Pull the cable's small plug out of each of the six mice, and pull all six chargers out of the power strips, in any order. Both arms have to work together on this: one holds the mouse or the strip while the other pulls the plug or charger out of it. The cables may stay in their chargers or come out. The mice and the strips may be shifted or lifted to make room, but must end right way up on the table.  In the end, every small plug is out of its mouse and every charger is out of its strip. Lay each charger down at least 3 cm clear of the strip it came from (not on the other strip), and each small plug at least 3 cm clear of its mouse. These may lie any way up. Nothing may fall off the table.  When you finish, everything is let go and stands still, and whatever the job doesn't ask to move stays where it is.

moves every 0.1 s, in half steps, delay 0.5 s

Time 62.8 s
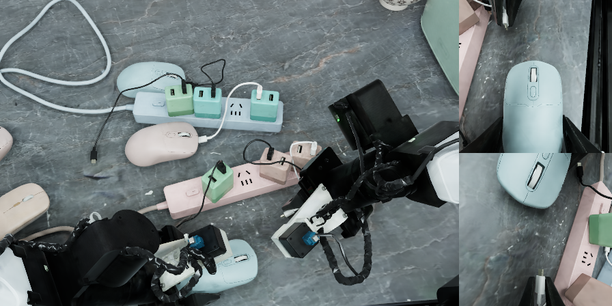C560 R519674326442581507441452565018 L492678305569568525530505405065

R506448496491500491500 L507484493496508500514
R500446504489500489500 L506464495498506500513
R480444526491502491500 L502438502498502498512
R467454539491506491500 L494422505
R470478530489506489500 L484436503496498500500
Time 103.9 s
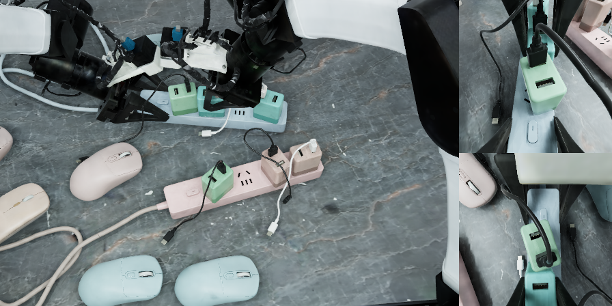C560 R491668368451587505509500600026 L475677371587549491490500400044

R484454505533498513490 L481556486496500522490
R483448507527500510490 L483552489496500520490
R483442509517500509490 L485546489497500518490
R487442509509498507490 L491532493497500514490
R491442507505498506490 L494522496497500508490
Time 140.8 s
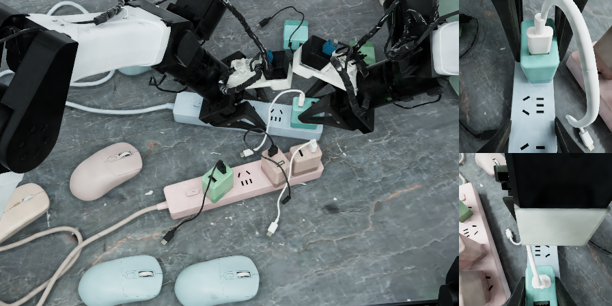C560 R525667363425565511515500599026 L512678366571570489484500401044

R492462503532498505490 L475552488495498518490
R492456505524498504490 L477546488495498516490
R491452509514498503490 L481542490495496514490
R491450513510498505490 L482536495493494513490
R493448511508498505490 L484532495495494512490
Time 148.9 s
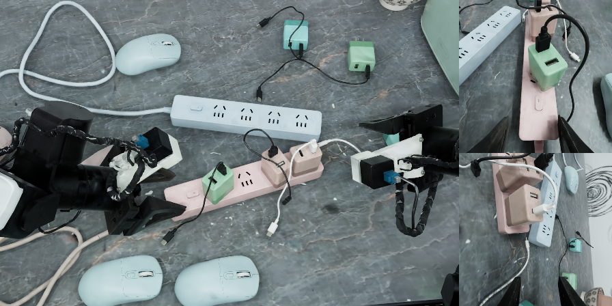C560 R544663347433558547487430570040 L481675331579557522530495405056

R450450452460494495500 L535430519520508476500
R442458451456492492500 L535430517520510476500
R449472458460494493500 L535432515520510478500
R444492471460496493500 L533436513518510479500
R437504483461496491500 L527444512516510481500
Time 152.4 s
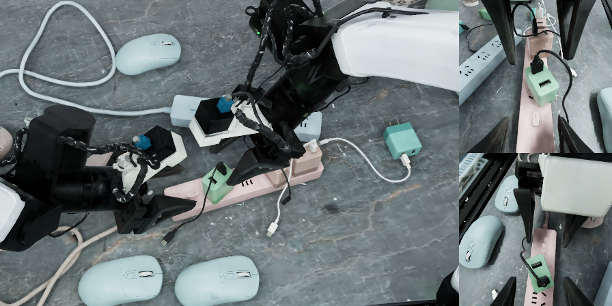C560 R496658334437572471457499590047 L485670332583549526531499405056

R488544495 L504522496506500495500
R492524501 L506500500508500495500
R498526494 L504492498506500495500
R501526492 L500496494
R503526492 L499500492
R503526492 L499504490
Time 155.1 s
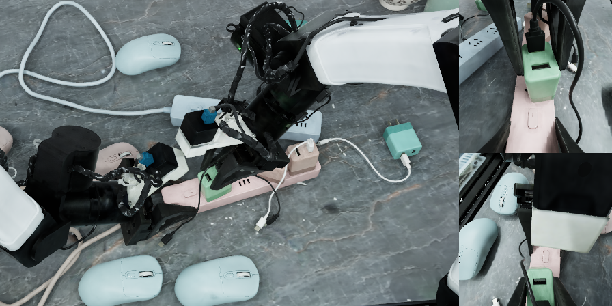C560 R492665333439571466454504589025 L485678332584547528532499405044

R498480502504500496490 L485532483483496511490
R500478502502500496490 L489526485485498509490
R500476504500500496490 L491522489487498507490
R500474504 L493516491490498505490
R502472504498502498490 L495512494492498503490
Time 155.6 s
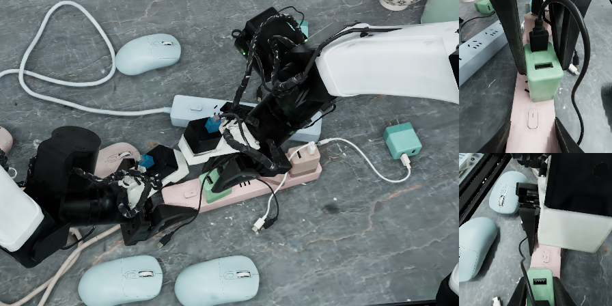C560 R492665332437572471455497589025 L485678332584547528531502405044

R502470504 L498508498494498502490
R502472506 L496508498494498502490
R499470508 L494510500494498504490
R499472508 L492510499494498504490
R499472510 L492510499494498504490
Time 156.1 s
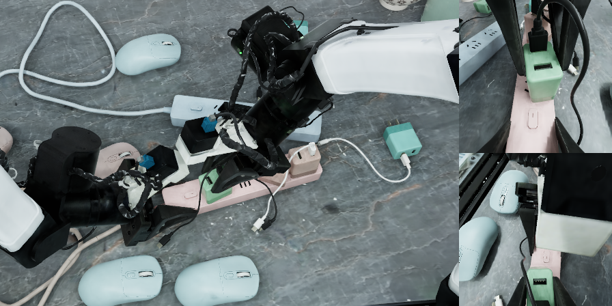C560 R492664332439573470455499589025 L485678332584547527530501405044

R499472510 L492510499494496504490
R497474510 L492510499494496505490
R497476508 L494510502494496505490
R496478506 L492512499494496505490
R496480504 L492512499494498505490
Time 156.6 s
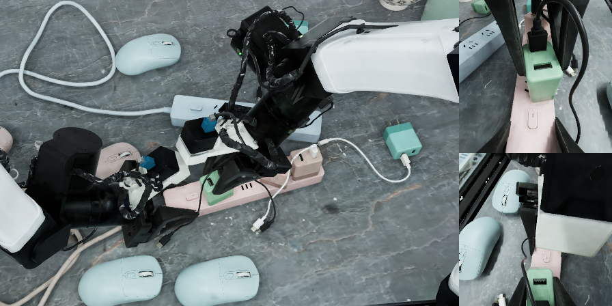C560 R492664331440573469455501589025 L486678331585546526529500404044

R496480504 L492514497494498505490
R496482504 L492514497494498505490
R494484504 L492514497496498506490
R494486504 L490516495496496506490
R494490504 L492514497496498506490
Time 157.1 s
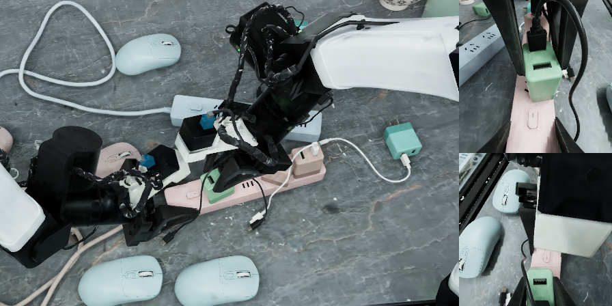C560 R493663331441574469455502589025 L486677331585546526529500404044

R504522498 L496506498
R513548493491500487490 L496506498
R513548493491500487490 L496506498
R513542493493500489490 L496506498
R510526495497500492490 L496506498
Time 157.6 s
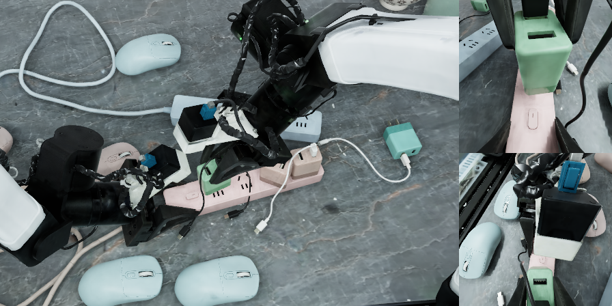C560 R491657332437572471456497590025 L486678331584548526530500405044

R506512500 L496506498
R502504504 L496506498
R502504504 L496506498
L496506498
L496506498
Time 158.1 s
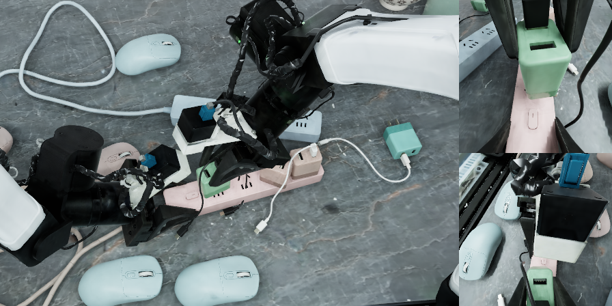C560 R492660331439572468455501590025 L486678331584548526530500405044

L496506498
L496506498
L496506498
L496506498
L496506498
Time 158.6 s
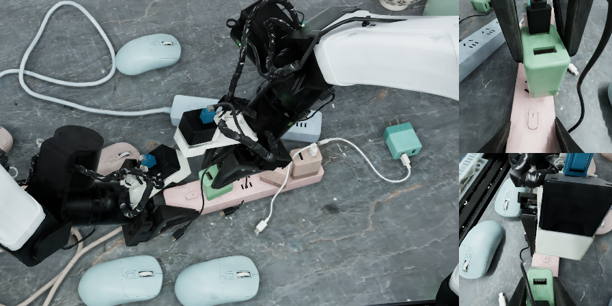C560 R492661331440573469456502590025 L486678331584548526530500405044

L496506498
R500484500 L498502498
R500472500 L500498500500500500490
R500460502
R500450500
R502446496
R504442494
R521442490490508499490
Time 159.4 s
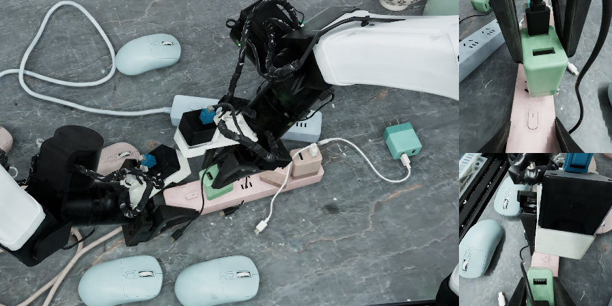C560 R492661332440574469456502590025 L486678331584548526530500405044

R539444485478516498490
R564458473468522497490
R577466460462524499490
R576476448462522501490
R579488442462520501490
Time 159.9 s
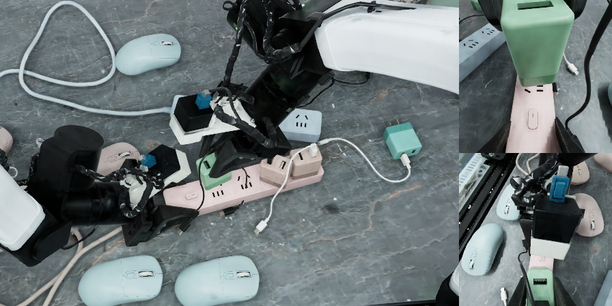C560 R492655333440574469456502590025 L486678331584548526530500405044

R579494442462520501490
R583498442462518501490
R558494453472512504490
R552500452471512506490
R556508452471512508490
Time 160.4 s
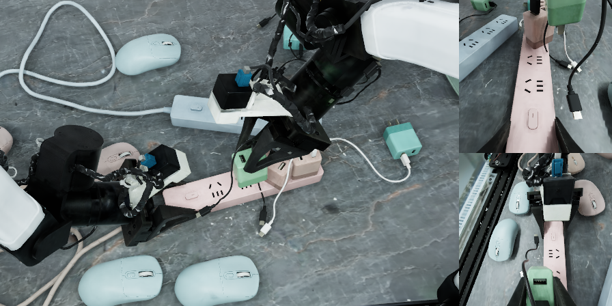C560 R504650331438572467469515594025 L486678331584548526530500405044

R564516451467516505490
R568526457465518505490
R562534457463516505490
R560540459462516503490
R562538457464516501490
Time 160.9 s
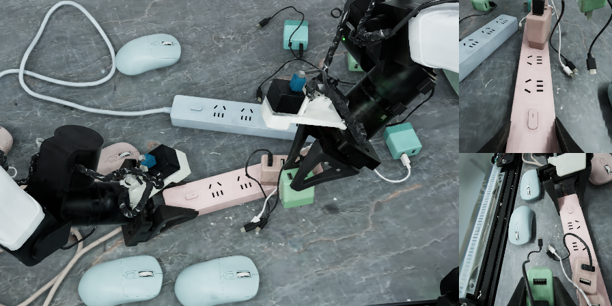C560 R519653326436568464481532593025 L486678331584548526530500405044

R568536457466516499490
R570534457466514497490
R568530455458516495490 L502496500
R564526451454516494490 L500494500
R548518452448520496490 L500488500
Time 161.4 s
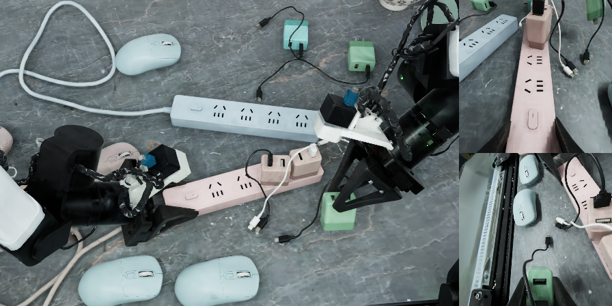C560 R533662323430561462495548587025 L486678331584548526530500405044

R532510452446520496490 L502484500
R512506457448518498490 L502482500502500498520
R505512462454516496490 L504482502502500498520
R501510468464510495490 L506482502504502496519
R502508472476504494490 L517466515513504489500
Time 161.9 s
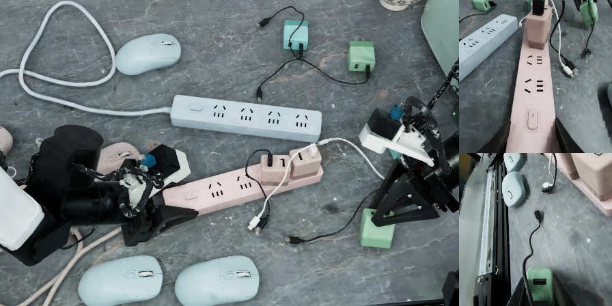C560 R548671322426556464510563577025 L485678331584548526530499405044

R502506476486498495490 L525466518513504491500
R502506476488496495490 L532468521513504493500
R513496485490494495514 L550468528510504497500
R525488494492494495514 L565468535508504503500
R540476507506488498513 L583468539505504506500
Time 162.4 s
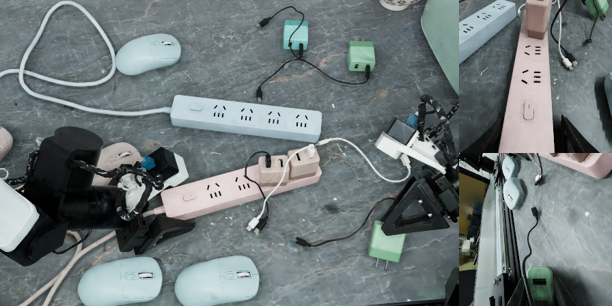C560 R550673319420547463519579559025 L483680329581554524532496405063

R543458519516486503500 L589468537503504508500
R529450514523480510500 L593470536501502508500
R512446505527476512500 L595470538501502508500
R486448499531476513500 L593470538502502506500
R468450499535478511500 L589470535502504504500
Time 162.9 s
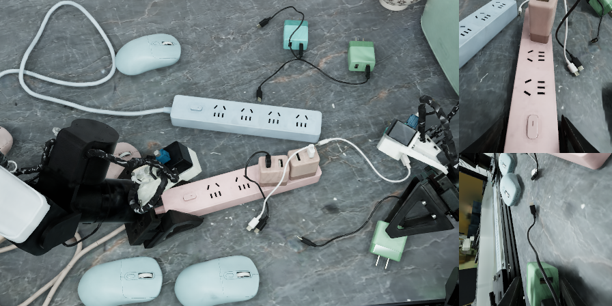C560 R553674320423550462521578559038 L487680332577559524532497405063

R439456505535480509510 L574470530
R415462509535486509510 L562470523505504492500
R417470511529494510505 L553470518507504489500
R421472530527500510500 L551470516507506485500
R426472548525502510500 L549470514509506483500
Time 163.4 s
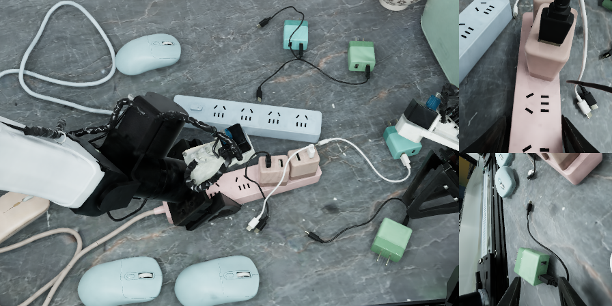C560 R559671326427558465514563576038 L500680337566572521533497406063

R425470554525500510500 L547470514510506481500
R432462569529498512500 L547470514510506479500
R440456577531496515500 L547468514510506479500
R450458570527494514500 L547468514510506479500
R451458556525488516500 L545470514510508481500
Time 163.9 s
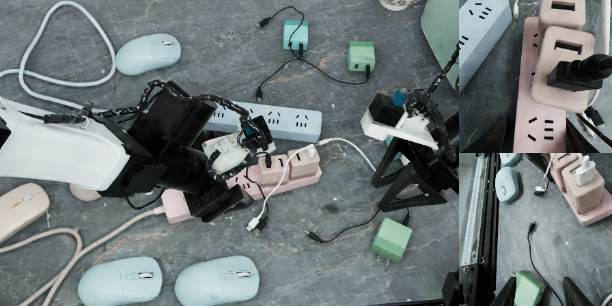C560 R547667329431566470502544590047 L503680338561577520534497406063

R457462541519486516500 L541470511510508481500
R459466531515484515500 L533470511509506483500
R461466513517478517500 L525470512509504485494
R462468497516474519500 L521472512509502487494
R465470485515476519500 L517472513509502489500
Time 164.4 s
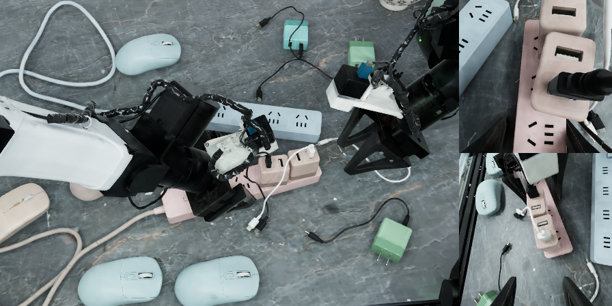C560 R537663342432570479494524597047 L505680339561576520534497406063

R469478481513480517500 L513474515509500491500
R473484482511482515500 L509478515508500495500
R474488480511484515500 L505482512506500496500
R474492480511484515500 L503486510506498496500
R476494480511486515500 L503486508
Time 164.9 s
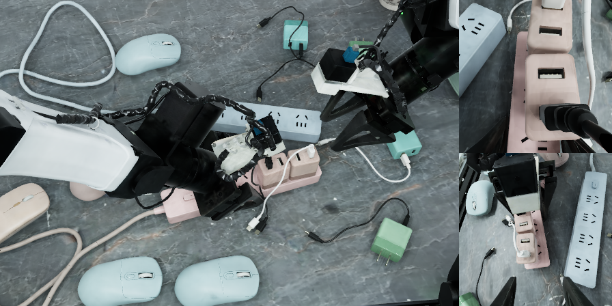C560 R532659348432570480481510598047 L508680338565574518532496405058

R479490484509490515500 L501488508
R481486486505494512500 L500492506
R483482489503496512500 L498492504
R483482489501498512500 L498492504
R485480487499498512500 L498494504
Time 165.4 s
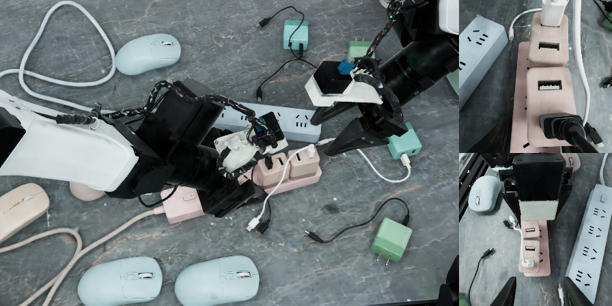C560 R529660346432570477471503596047 L509678339567571520531497405058

R485480487499498512500
R487482487499498508500
R491486489500500506500
R497492492
R500498496
